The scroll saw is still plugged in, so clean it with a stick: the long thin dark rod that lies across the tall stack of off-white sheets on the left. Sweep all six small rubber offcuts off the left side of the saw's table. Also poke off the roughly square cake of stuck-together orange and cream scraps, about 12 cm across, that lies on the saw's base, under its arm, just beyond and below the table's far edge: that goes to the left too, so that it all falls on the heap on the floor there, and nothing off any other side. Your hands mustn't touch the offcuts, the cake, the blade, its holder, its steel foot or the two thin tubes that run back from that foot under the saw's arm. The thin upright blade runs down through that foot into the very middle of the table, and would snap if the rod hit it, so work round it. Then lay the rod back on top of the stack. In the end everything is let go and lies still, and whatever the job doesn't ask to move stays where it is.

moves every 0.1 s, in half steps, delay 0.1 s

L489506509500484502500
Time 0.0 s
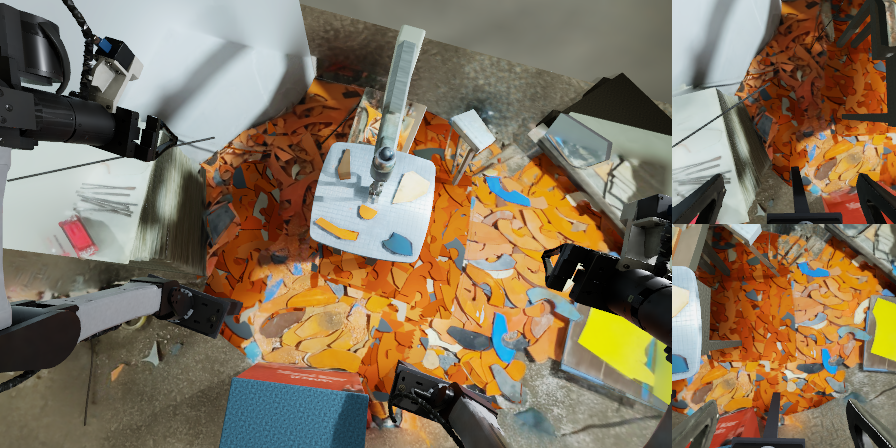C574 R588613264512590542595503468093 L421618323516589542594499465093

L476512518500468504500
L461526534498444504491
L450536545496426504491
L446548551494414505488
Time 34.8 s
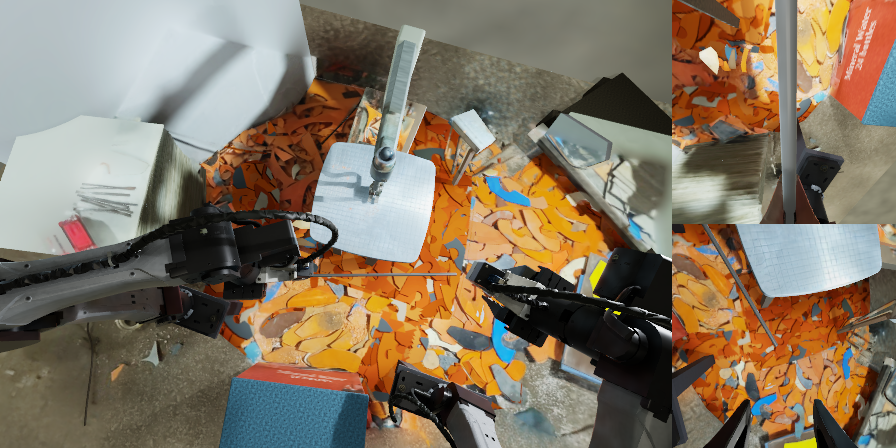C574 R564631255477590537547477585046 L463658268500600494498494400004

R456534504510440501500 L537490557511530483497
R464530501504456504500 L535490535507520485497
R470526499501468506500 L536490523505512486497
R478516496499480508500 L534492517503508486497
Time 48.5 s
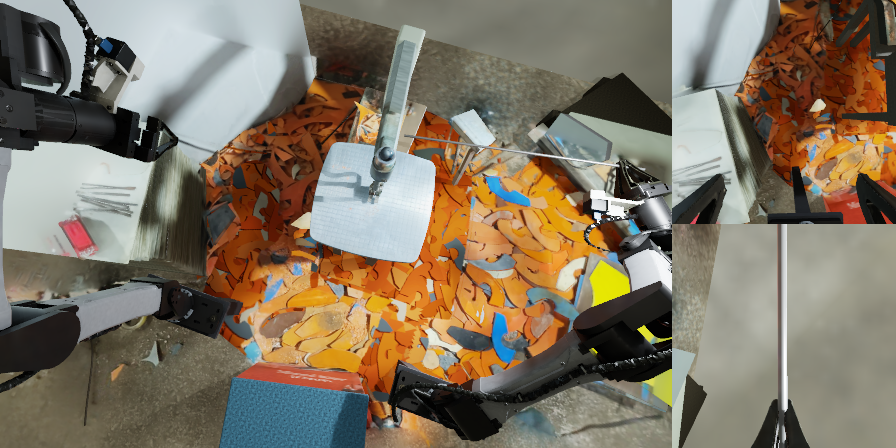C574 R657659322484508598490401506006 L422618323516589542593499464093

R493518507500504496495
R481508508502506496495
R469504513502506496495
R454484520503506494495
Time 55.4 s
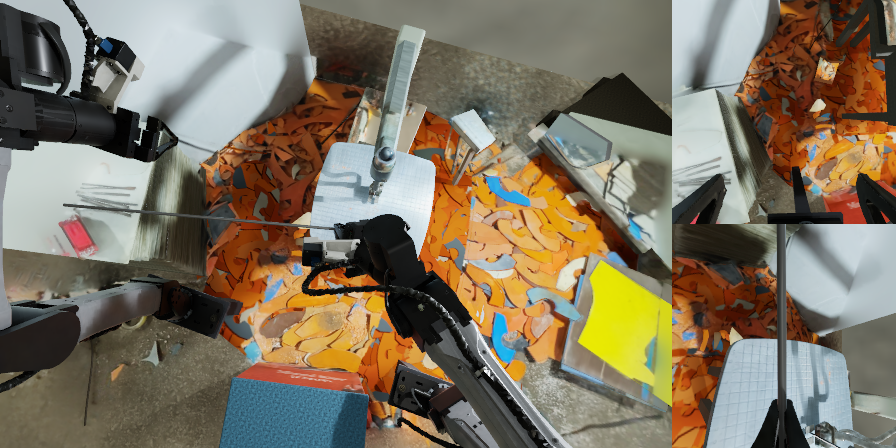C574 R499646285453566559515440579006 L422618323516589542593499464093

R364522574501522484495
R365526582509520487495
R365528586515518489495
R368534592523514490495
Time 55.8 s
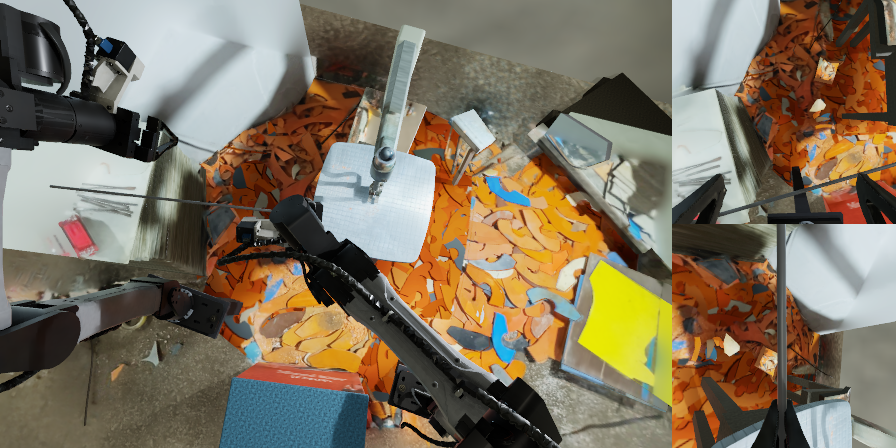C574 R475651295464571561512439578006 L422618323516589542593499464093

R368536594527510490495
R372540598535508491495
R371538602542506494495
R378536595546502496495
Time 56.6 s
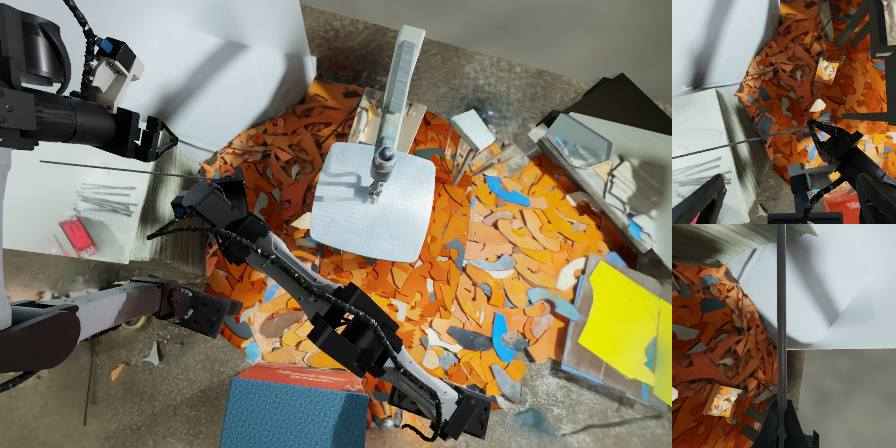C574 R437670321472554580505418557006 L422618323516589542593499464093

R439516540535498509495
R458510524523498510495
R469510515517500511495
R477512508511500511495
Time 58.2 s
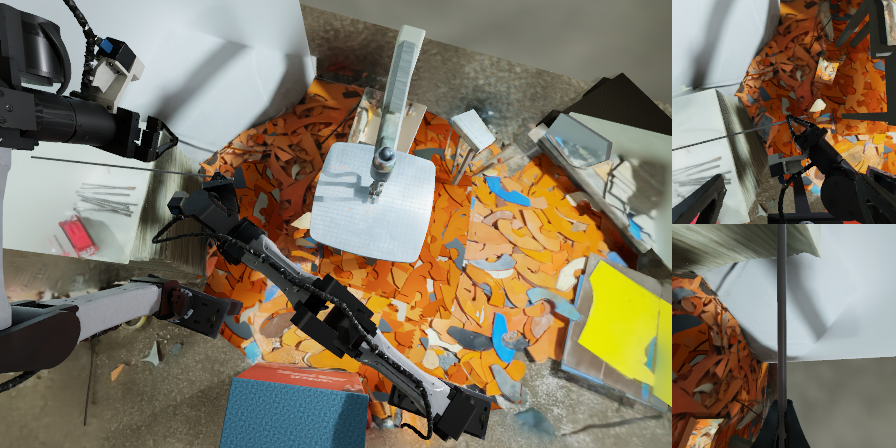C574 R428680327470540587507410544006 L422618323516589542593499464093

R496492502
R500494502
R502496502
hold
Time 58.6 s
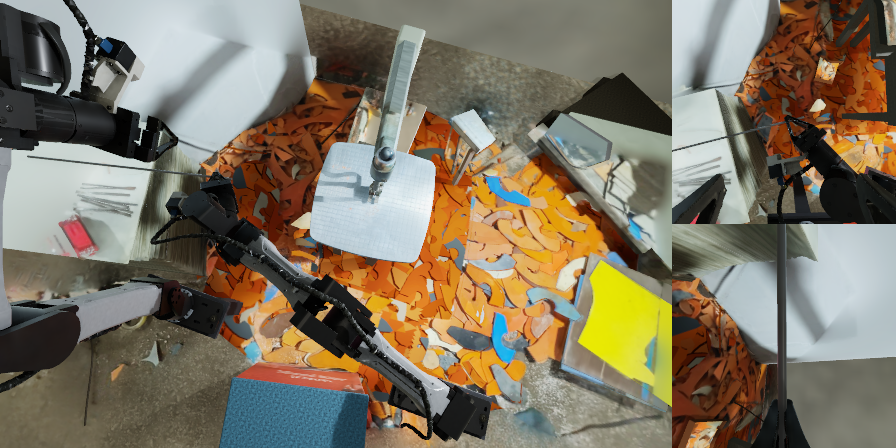C574 R427679327469539587507410543006 L422618323516589542593499464093

hold
hold
R502498502500500502540
R502498502500500502540
R502502500498500500540
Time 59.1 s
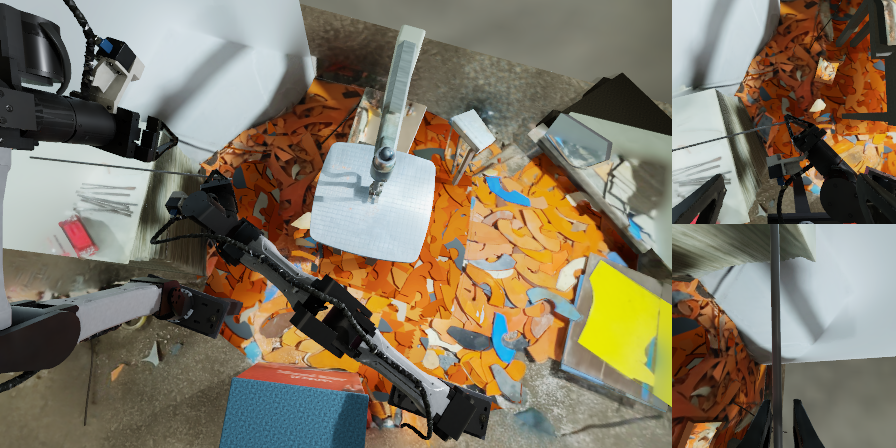C574 R427679327469538587508410542031 L422618323516589542593499464093

R506508499496500496526
R506510497496500496519
R506512497496500496507
R506512497
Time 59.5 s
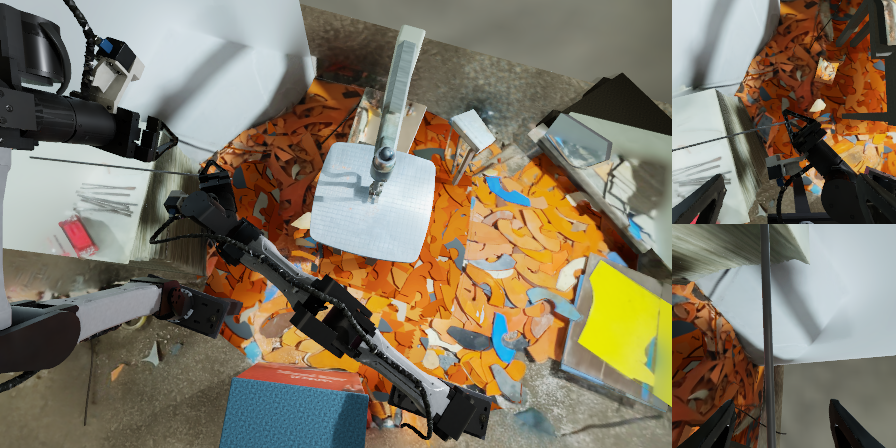C574 R427678327468537588509409541069 L422618323516589542593499464093

R506510497
R504508498
R504496498498500500524
R502486496500502502524
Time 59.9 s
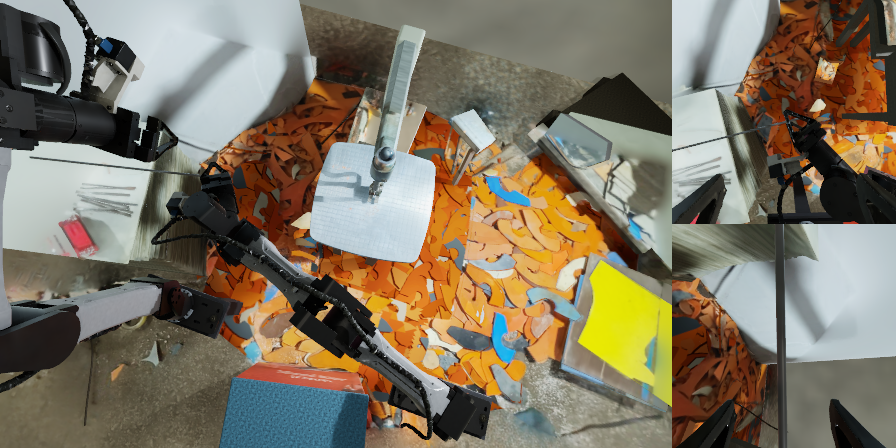C574 R428680327469539587508410543075 L422618323516589542593499464093

R505472488502502502512
R506454481504502504500
R508434475507500505500
R502412474509500511500
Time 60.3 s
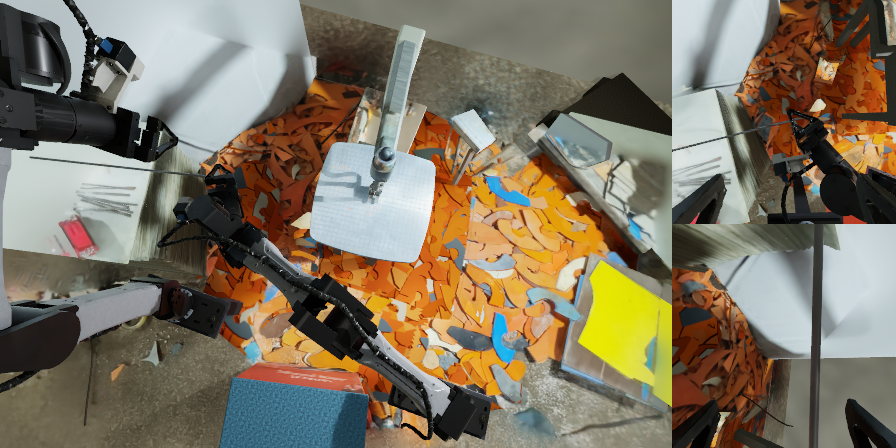C574 R431684324472544585504412547092 L422618323516589542593499464093

R507400471511498515500
R519402468513498515500
R539410468511498513500
R551414469511498511500
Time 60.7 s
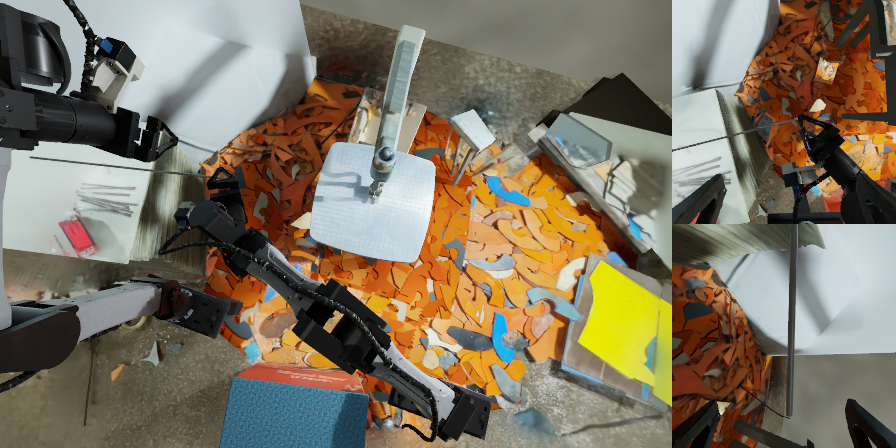C574 R435678319471544585504412547092 L422618323516589542593499464093

R544424478511500511500
R533432487509500511500
R512444499509500509500
R504458504509498507500
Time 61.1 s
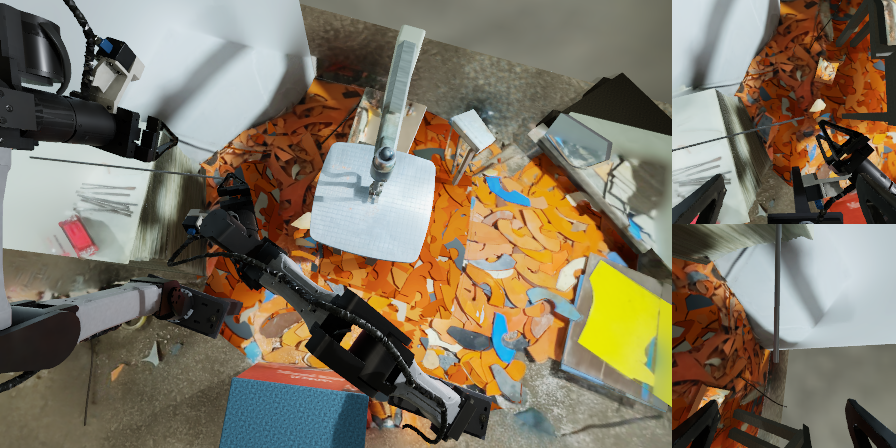C574 R443672313471543585505411546092 L422618323516589542593499464093

R496466504507498507500
R496468502507498507500
R494464505507498507500
R494464505507498507500
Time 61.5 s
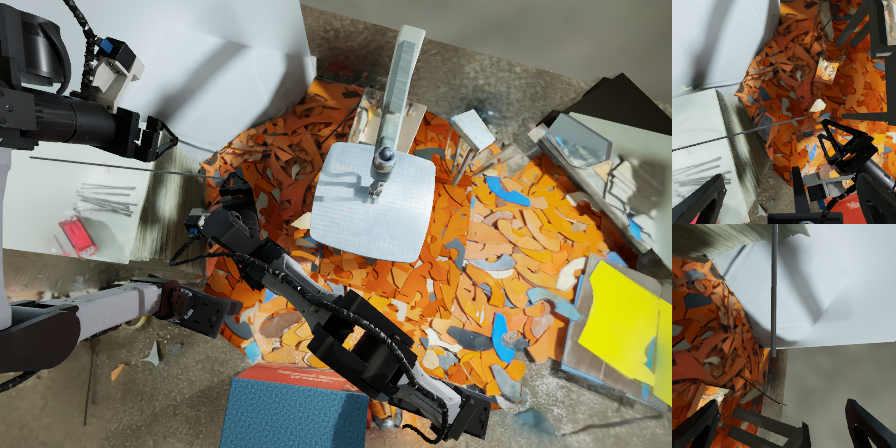C574 R444671313471542586505411546092 L422618323516589542593499464093

R494466505507498505500
R496472504506498503500
R496484502
hold
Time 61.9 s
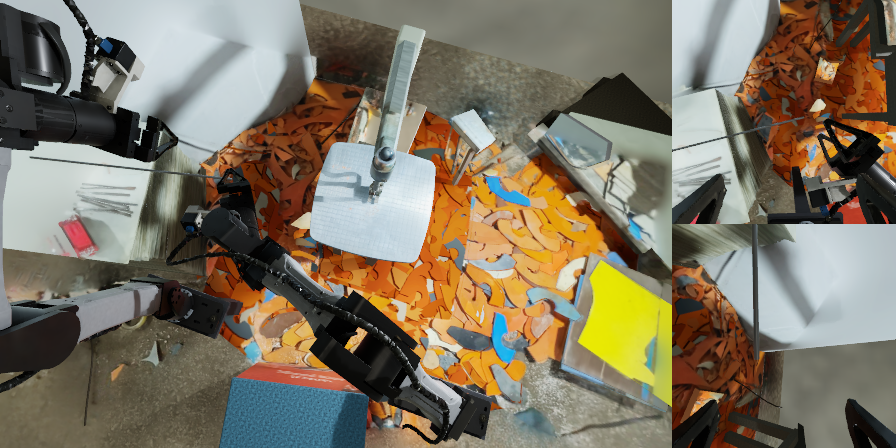C574 R443667314469539587508410543092 L422618323516589542593499464093

R500504500
R500506500
R500506500
R500504500
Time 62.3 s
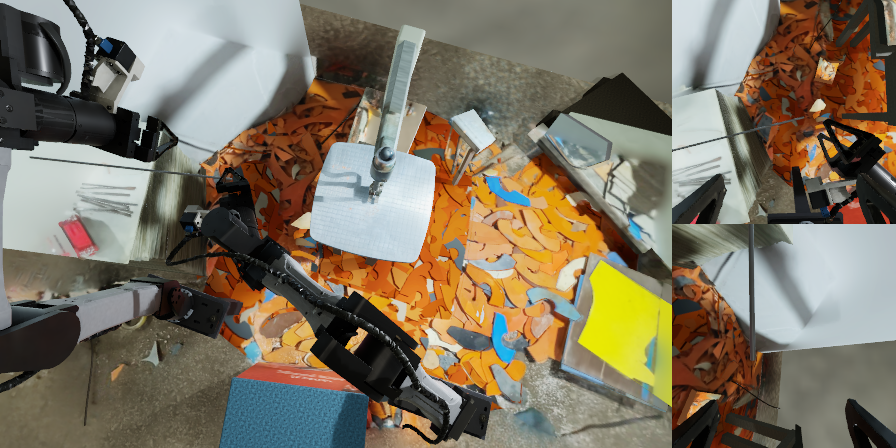C574 R443666314469538587507410542092 L422618323516589542593499464093

R500506500
R500504500
R500504500
R500504500
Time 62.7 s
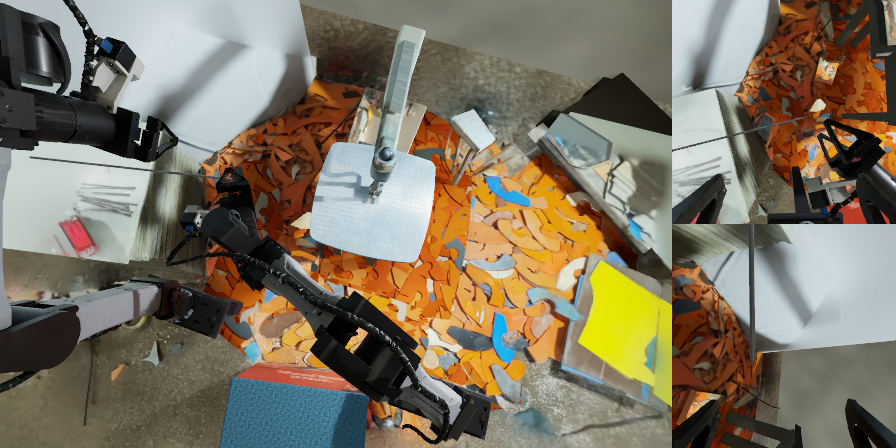C574 R443666314469538587507410542092 L422618323516589542593499464093

R500504500
R500504500
R500504500
R500504500
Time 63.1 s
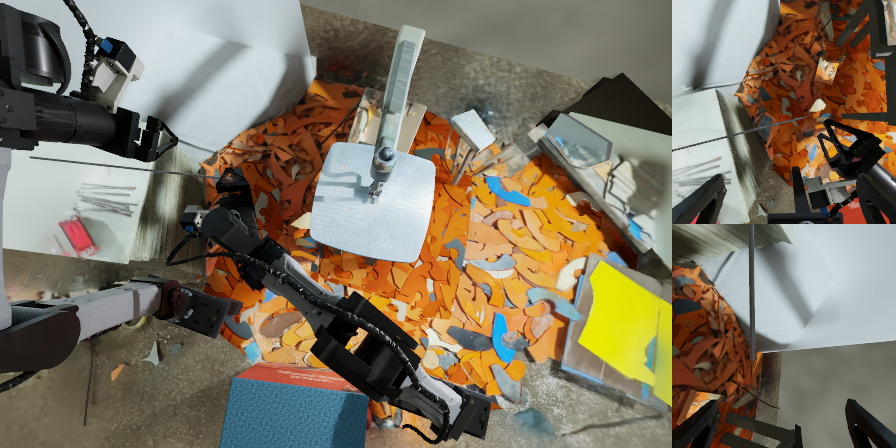C574 R443666314469538587507410542092 L422618323516589542593499464093

R500504500
R500504500
R500504500
R500504500
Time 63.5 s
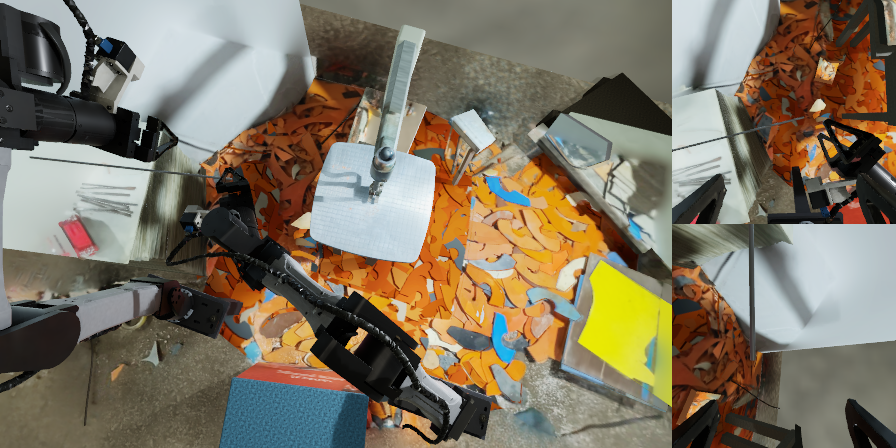C574 R443666314469538587507410542092 L422618323516589542593499464093

R500504500
R500504500
done
